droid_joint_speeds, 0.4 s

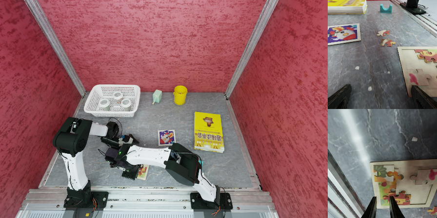R joints 73 122 96 -64 0 -3, 119 81 38, 0 -1 -100, 97 -24 0, 18. L joints -10 117 54 -31 67 95, 259 104 15, -19 -90 -40, -98 21 0, 93. Camera -118 -66 866, 63 0 -78, 1 -100 1

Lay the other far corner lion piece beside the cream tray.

[-0.05, -0.28, -0.40, 0.15, -0.01, 0.61, 0.82, 0.00, 0.00, 0.00, -0.01, 0.00, 0.00, 0.00]
